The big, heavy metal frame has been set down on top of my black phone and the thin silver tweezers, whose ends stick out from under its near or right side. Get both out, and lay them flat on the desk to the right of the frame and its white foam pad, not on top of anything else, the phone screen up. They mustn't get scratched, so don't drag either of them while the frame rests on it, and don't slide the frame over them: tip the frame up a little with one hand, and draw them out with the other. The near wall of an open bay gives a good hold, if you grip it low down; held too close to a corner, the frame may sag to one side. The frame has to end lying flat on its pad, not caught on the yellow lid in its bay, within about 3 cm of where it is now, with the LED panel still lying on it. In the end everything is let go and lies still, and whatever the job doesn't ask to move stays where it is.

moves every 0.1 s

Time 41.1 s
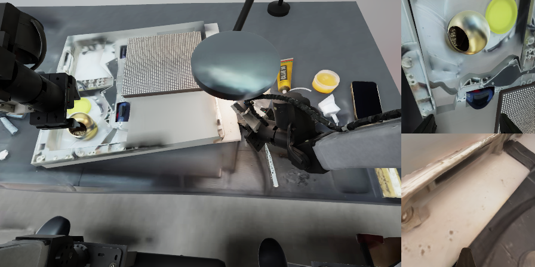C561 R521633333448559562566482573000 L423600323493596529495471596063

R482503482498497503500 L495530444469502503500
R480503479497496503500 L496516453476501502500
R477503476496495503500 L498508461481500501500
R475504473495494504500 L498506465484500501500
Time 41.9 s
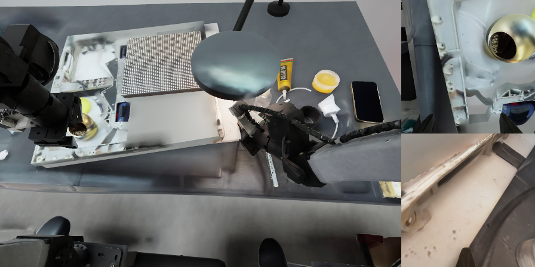C561 R519631330455556570572477566000 L422605312491599510498490599063

R464508461492488506500 L500501488495500500500
R476508468492493504500 L500500493497500500500
R491508478493499501500 L500499497
R494508481494501500500
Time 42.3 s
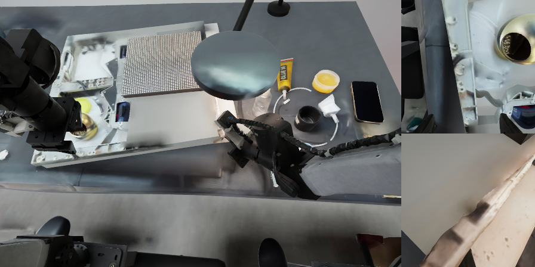C561 R510631323447555564567481572000 L422606310491599505498494600063

R495508482495502499500
R492508480495501500500 L501499502
R491508479495499500500 L501499502
R489508478495498500500 L501499502
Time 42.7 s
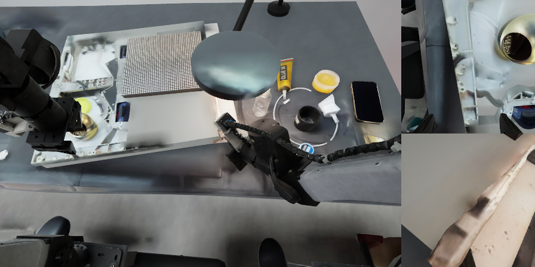C561 R510631321452556568571480567000 L422606310491599505498495600063

R490508481494496501500 L501499502
R490507484494495501500 L500499502
R493505489494493501500 L500499502
R496505493495493501500 L500499502
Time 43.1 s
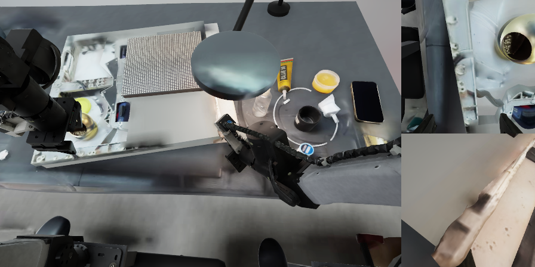C561 R510632321453556568572480566000 L422606310491599505498495600063

R497504495495493501500 L500499502
R498504497495494501500 L500499502
R498504497496495500500
R499503497496496500500
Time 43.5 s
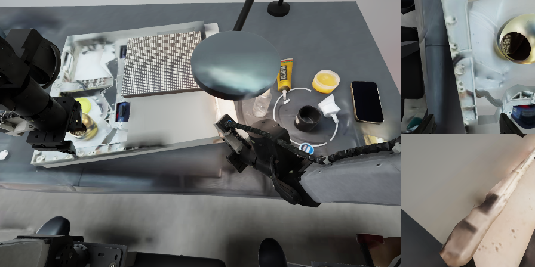C561 R509632320449557565570483570000 L422606310491599506498494600063

R499503498497498499500
R500502499498498499500
hold
R500499502
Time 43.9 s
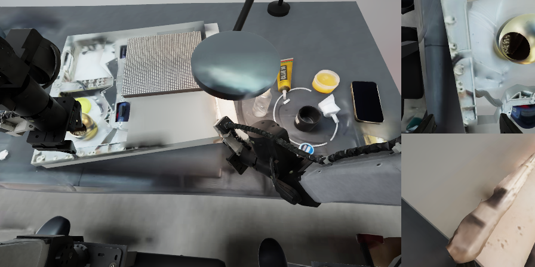C561 R509633319448558562568484571000 L422606310491599506498494600063

R500498502
R499497503
R499497502
R499498501
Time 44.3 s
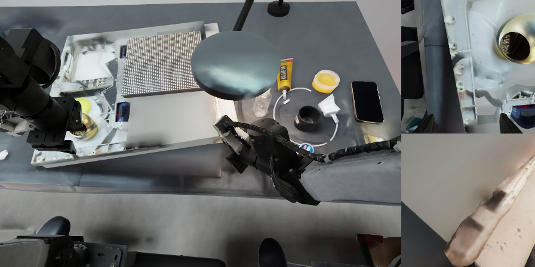C561 R509633319448559562568484572000 L422606310491599506498494600063

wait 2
R503499498 L500504500500498500500
R505499496 L500509501499497501500
R511497492500501501500 L500522501498494502500
R517498486 L499534499496492503500
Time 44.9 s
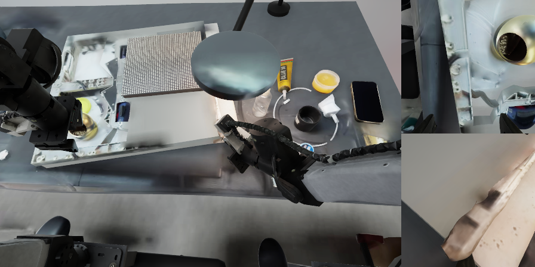C561 R511632319448558563568484571000 L422608311491599507494493600063

R523496487498506503500 L498546497494491504500
R525494491497510506500 L496549499494491505500
R526491500496515510500 L495547501497493504500
R527491506495520512500 L494545501499496503500
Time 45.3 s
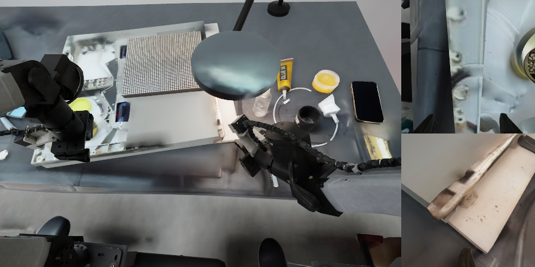C561 R518629317450557565575489566000 L422621310488599500487498599063

R524494514494522514500 L494537501500498502483
R522498520494524515500 L495530501500499502483
R517502525494525515500 L496520502500499502490
R512504530494526515500 L496515499
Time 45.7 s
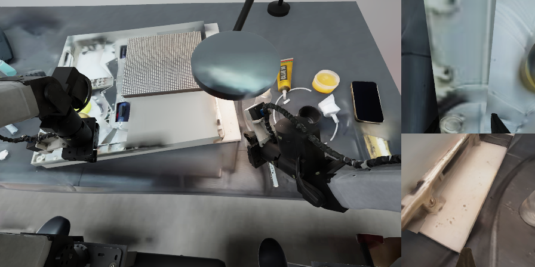C561 R524628322458555572587503549000 L422628311487599502487496599046

R504507530495524514500 L496511496
R501508528496522513500 L496510494497499501500
R500510519497517510500 L496509492496499501500
R499511512498512507500 L496509491496499501500
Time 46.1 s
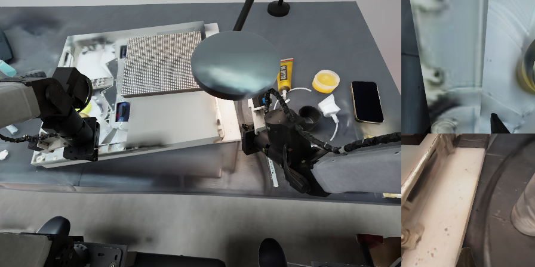C561 R524630330466555576594514532000 L421629312487599503486496599046

R499508506500508504500 L497508492496500501460
R498507504501505503500 L497504495497500501460
R498504502501504502500 L498501498499500501475
R499503502501503501500 L498501501500499501482
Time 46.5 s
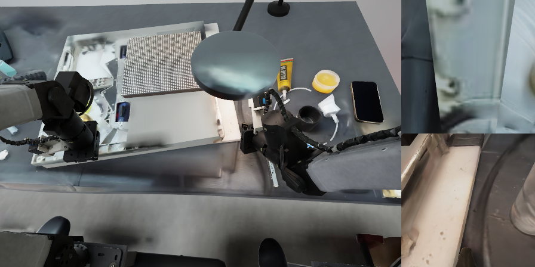C561 R524632331467555577594516528000 L421631310487599500486498599019

R499502502 L498501501500499501482
R499502502 L498501501500499501482
R499503502
R499503501
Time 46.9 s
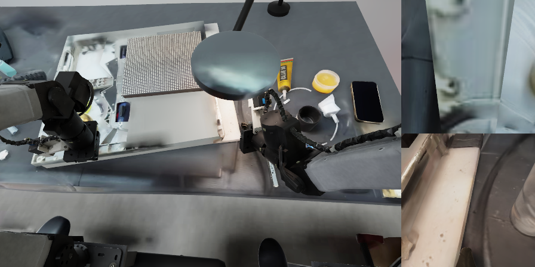C561 R523632331468554578595517527000 L421631310487599500487499599019

R500503500
hold
hold
hold
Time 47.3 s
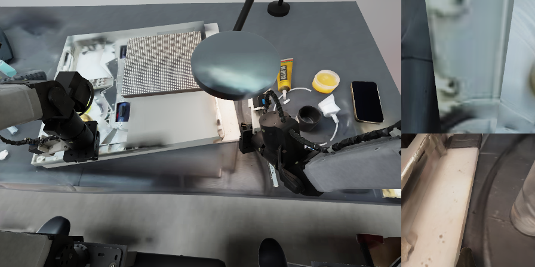C561 R523632332469554578595517526000 L421631310487599500487499599019

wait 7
R499501499
R498501499
R494502497499498501500 L497500499
R489502496499496502500 L495500498499499503490
R477501489498491504500 L488500492497499506490
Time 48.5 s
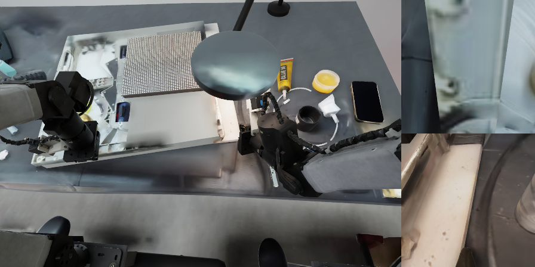C561 R522633331468554578595517527000 L421631310487599499487499599019

R466499483497486506500 L480500487495498509490
R456497476496483508500 L474499483494498512490
R446496468495479510500 L467499479492499514490
R443495466496480511500 L464499478492499514490
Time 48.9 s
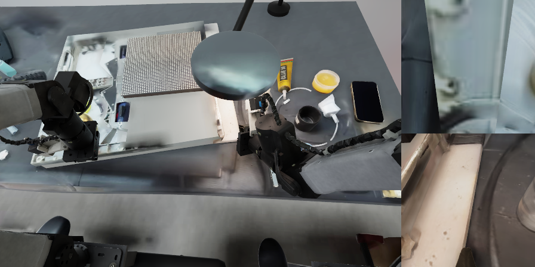C561 R522633330469554578595516527000 L420631310487599499487499599019

R440495464495480511500 L462499478492500514490
R440494462495480511500 L461499477493500514490
R440494462495481511500 L462500477493500514490
R441493462495481511500 L463500477493500514490
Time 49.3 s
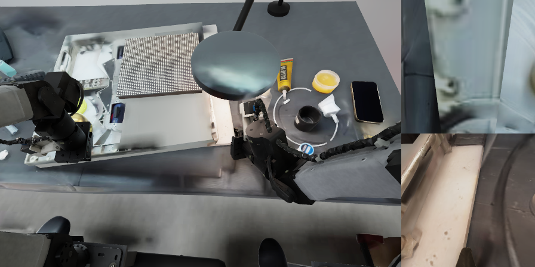C561 R518632328470553579595516526000 L417630309487599499489499599019

R441492462495482512500 L464499477493501513490
R441492462495482512500 L464499477494501513490
R441491462495482512500 L464500477494501513490
R443491464495482512500 L467500478494500513490
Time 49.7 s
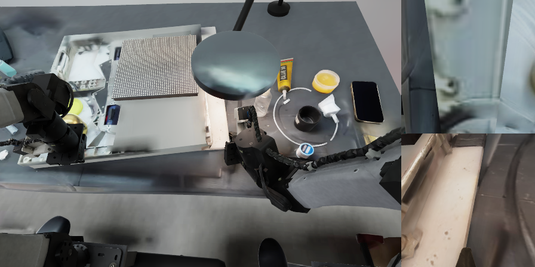C561 R514632324472552580596517523000 L412630308487599500492499600019

R444490466495482512500 L469499479494500513490
R455492473496484510500 L476500483495500512490
R463494478496486508500 L481500486496500510490
R480496487497492505500 L488500490498500506490
